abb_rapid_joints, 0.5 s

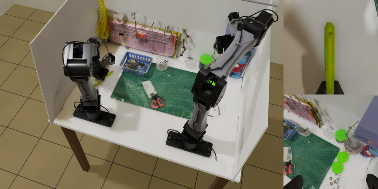R joints -23 87 107 -84 -33 -45, 328 -266 324, 54 38 -75, 52 -85 -6, 92. L joints 19 79 37 -39 8 40, 218 288 14, 17 -7 -98, -37 -93 1, 13. Camera -547 -192 1083, 56 19 -81, 32 -95 0
T_ROB_R: MoveAbsJ [-23.1,87.4,106.6,-83.6,-33.5,-45.1], vmax, fine, tool0;
T_ROB_R: g_MoveTo 92.0;
T_ROB_L: MoveAbsJ [19.0,79.3,36.6,-38.6,7.8,40.1], vmax, fine, tool0;
T_ROB_L: g_MoveTo 13.0;

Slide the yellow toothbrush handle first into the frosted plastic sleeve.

T_ROB_L: MoveAbsJ [12.5,68.1,48.1,-60.4,5.4,29.7], vmax, fine, tool0;
T_ROB_L: g_MoveTo 8.2;
